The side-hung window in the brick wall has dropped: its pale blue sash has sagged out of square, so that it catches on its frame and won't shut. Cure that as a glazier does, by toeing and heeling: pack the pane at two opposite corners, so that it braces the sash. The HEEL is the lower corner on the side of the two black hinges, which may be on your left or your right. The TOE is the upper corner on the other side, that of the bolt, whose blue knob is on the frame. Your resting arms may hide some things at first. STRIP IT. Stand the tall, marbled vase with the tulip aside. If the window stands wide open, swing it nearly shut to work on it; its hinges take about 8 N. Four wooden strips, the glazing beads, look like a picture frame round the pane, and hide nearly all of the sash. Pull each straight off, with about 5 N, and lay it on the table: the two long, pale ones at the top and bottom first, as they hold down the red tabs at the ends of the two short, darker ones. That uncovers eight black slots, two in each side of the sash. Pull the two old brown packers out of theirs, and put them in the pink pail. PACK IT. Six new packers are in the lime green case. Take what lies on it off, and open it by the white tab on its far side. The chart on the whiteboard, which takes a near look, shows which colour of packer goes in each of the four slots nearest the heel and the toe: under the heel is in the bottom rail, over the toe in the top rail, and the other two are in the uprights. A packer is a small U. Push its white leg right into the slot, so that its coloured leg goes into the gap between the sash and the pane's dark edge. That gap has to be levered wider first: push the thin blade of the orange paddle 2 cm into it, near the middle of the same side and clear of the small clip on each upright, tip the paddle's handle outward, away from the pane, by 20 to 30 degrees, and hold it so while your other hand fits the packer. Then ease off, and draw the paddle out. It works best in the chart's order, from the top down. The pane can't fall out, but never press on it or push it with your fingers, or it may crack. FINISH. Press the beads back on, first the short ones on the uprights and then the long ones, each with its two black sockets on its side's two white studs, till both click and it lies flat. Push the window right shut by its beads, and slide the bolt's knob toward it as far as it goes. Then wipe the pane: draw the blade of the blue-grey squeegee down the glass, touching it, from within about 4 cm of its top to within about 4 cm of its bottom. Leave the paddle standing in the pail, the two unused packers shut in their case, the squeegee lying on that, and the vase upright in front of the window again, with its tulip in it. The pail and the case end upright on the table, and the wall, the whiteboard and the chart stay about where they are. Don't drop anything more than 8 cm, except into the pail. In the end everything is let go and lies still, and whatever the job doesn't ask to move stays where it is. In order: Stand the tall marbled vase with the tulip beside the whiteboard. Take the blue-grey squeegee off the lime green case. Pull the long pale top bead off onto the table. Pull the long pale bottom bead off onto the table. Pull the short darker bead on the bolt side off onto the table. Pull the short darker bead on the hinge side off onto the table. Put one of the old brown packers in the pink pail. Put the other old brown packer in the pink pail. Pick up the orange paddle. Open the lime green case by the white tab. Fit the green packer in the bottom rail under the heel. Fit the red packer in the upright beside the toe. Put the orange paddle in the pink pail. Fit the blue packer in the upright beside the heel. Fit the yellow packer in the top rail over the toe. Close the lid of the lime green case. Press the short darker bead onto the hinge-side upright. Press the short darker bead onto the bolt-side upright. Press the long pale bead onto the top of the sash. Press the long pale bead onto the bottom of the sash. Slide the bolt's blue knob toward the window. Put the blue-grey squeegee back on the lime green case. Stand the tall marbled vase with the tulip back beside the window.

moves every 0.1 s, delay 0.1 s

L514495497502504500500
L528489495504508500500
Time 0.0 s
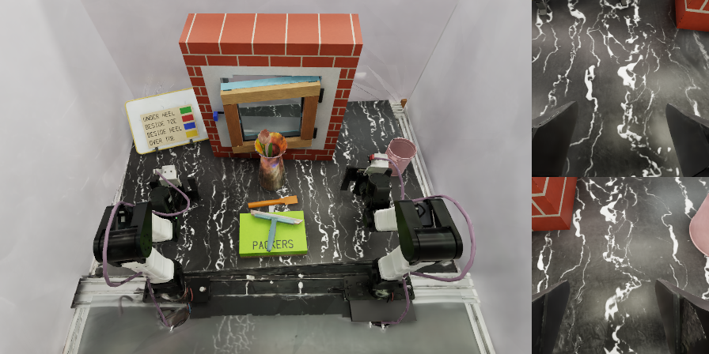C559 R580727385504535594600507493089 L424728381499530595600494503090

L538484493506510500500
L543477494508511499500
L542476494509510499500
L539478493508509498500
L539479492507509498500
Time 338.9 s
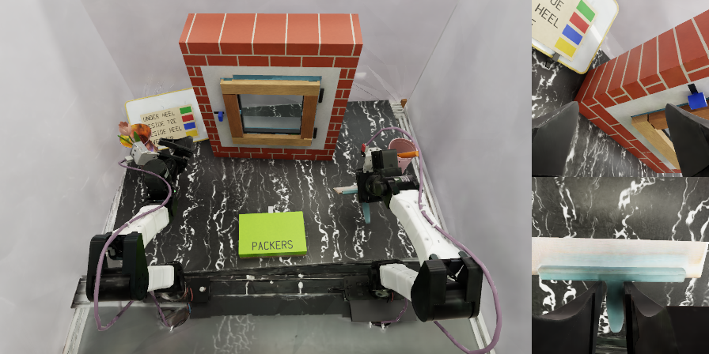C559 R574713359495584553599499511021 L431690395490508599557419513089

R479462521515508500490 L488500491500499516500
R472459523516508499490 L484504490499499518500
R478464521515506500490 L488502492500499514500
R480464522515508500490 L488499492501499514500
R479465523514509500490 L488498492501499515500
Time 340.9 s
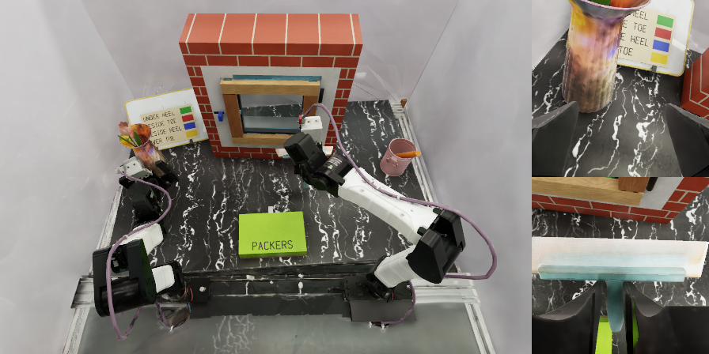C559 R528685376500557582600495504021 L407702381473508596593475528089

R479460518515508502490 L488492500504500516500
R472455521517508503490 L484494498503499517500
R478461516514507503490 L489492499504499514500
R479462515514507503490 L490488505505500512500
R480460516514508502490 L490487510505501511500
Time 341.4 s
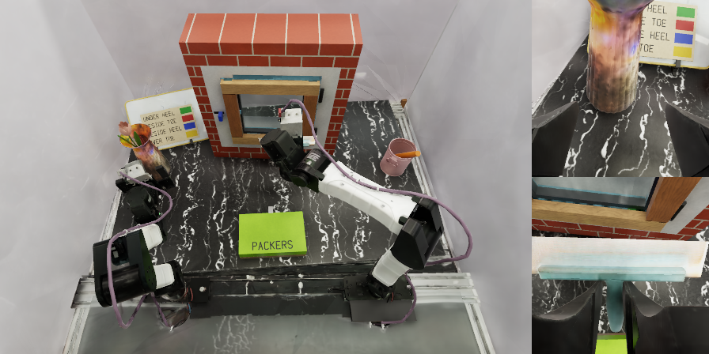C559 R516679380501549587600495502021 L402705380470506595595490530089

R472455518516508503490 L487489514505500511500
R480462514514507502490 L490485513505500509500
R484466516513507502490 L490477527508501508500
R489465521512507501490 L488471539509501506500
R491463522512506502490 L488472540509501505500
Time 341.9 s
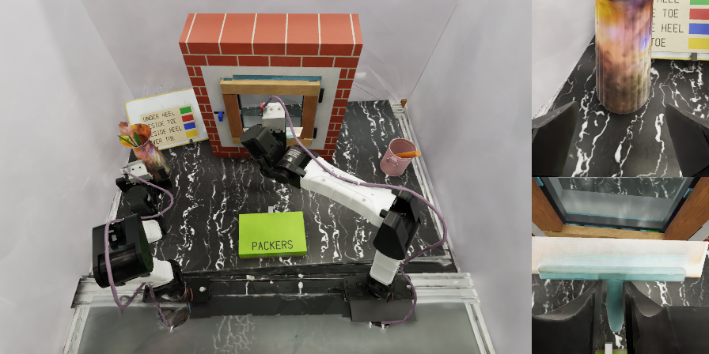C559 R505672385502540592600496500021 L398709383469507595595499531089

R497467527510505501490 L493477527508501503500
R505473530508505500490 L498478513508501503500
R509474535507505500490 L500479508508501502500
R511476536507505501490 L500480507507501502500
R510479529506503501490 L500481507506501502500
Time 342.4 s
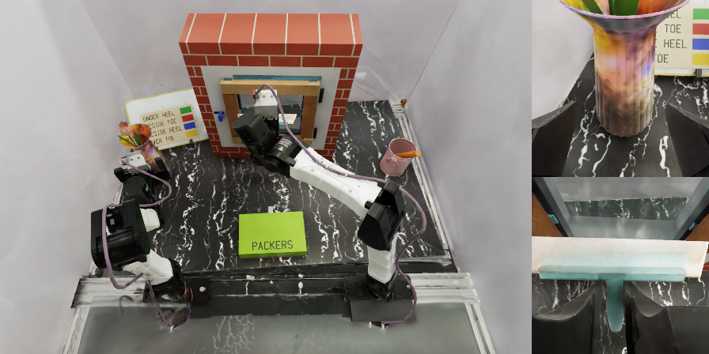C559 R502668395505535594600496496021 L396707390469505595595500531089

R506480523505501501490 L500482507506501502500
R503478519505500502490 L500483507506501502500
R503478517505501502490 L501486505505501501500
R504479514505501502490 L501492503503501501500
R505480513504501501490 L501498501
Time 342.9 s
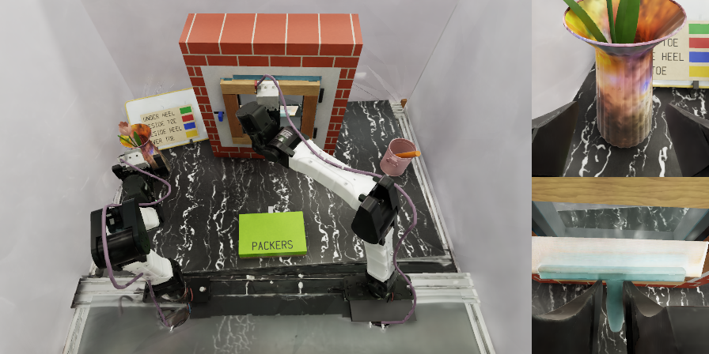C559 R502668401506534594600496495021 L396703391469499595595500531089

R505481514504501501490
R505480515505502502490
R507482514504502501490 L501502500
R506482511504502501490 L500502500
R506481508504501501490 L500502500
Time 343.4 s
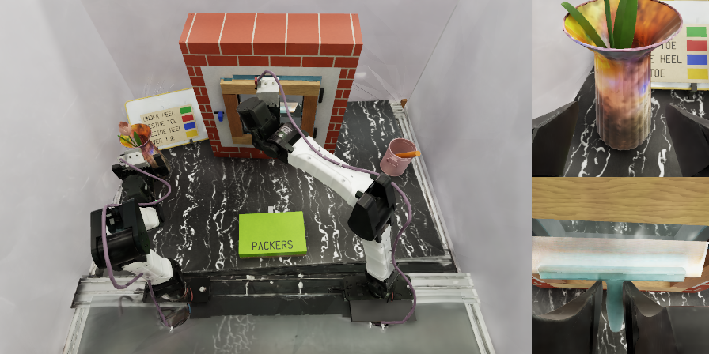C559 R502668405505534594600496496021 L396702392470498595595500530089

R506481506504501501490
R506481505504502501490 L500502500
R507481505504502501490
R507481505504502501490
R507484504504502501490
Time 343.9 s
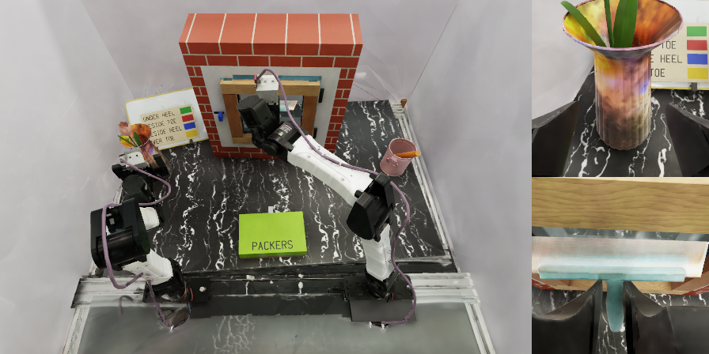C559 R502666406505533594600497496021 L396702392470498595595500530089

R506489502503502501490
R503492501
R502493500
R502494499
R502494499
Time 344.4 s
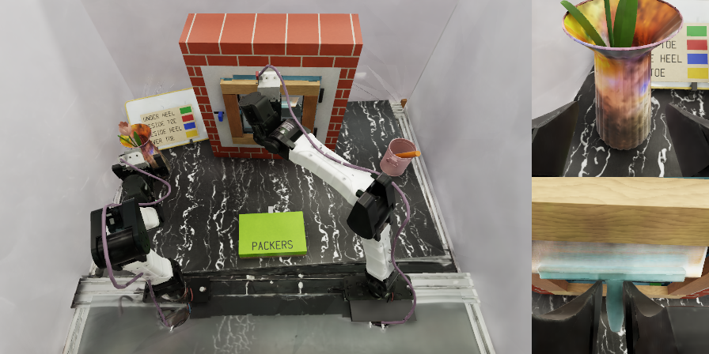C559 R503664407506531595600497495021 L396702392470498595595500530089

R501495499
R501496499
R501497499
R500497498
R500497498
R500498498
R500498499
R500498499
R500498499
R500498499
R501498499
R500498499
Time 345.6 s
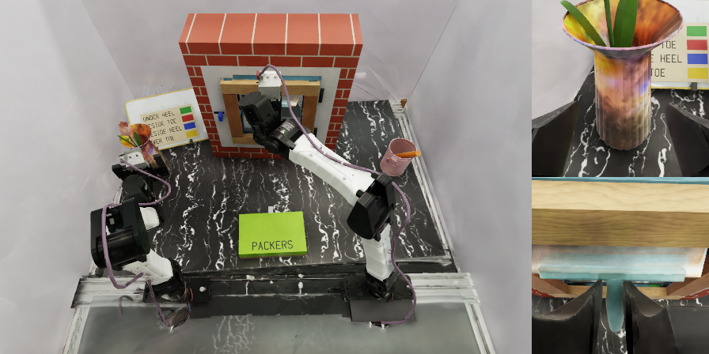C559 R504663407507530595600497494021 L396702392470498595595500530089

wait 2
R499502500
R499502500
R499501502499500498490
R499500505499501496490
R499500507499501495490
R499506509498502493490
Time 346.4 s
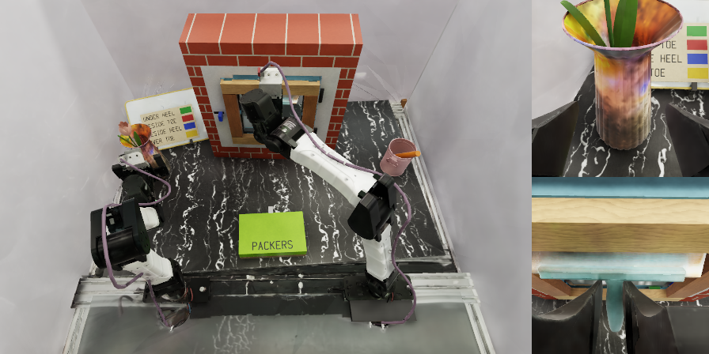C559 R504659407506529596600499494021 L396702392470498595595500530089

R498516510497502493490
R498517509497502494490
R499518507497502495490
R499518506497502495490
R499521507497502495490
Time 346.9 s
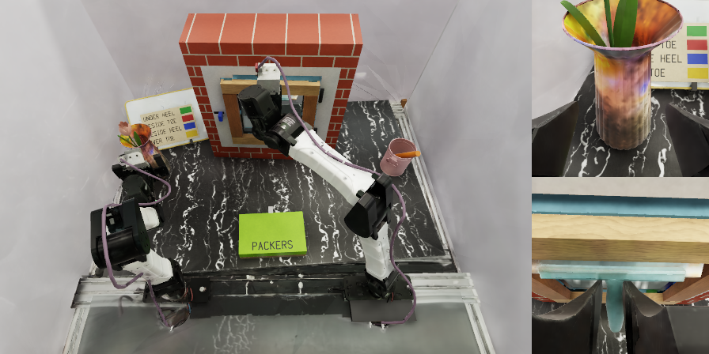C559 R504658408507528596600496494021 L396702392470498595595500530089

R499525508497501496490
R499524507496501496490
R499524506497501496490
R499527507496501497490
R499528507496501497490
R499531508496501496490
R499534508496500496490
R499534509496500496490
